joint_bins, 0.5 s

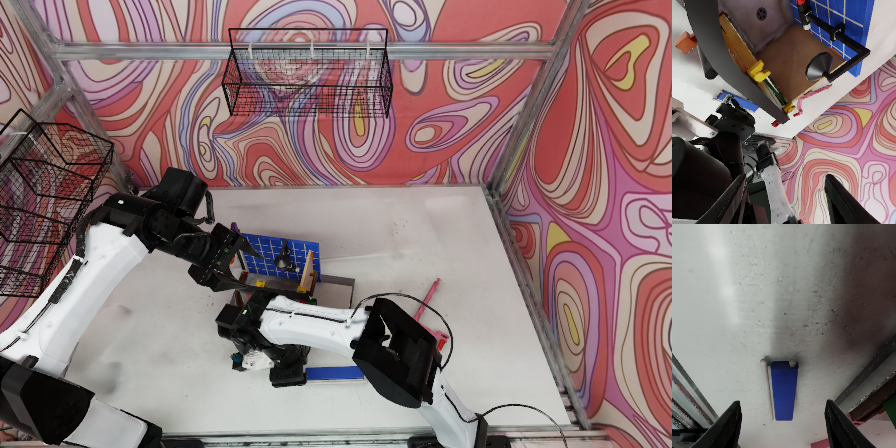R joints 67 122 96 -77 6 -24, 159 15 59, 1 -23 -97, 100 2 1, 57. L joints -20 88 94 -76 35 -74, 267 101 270, 6 -64 -77, 73 -50 47, 54. Camera -120 -59 872, 64 -1 -77, -1 -100 0

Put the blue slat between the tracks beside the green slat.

127 128 128 128 127 128 173 128 128 128 128 128 128 160
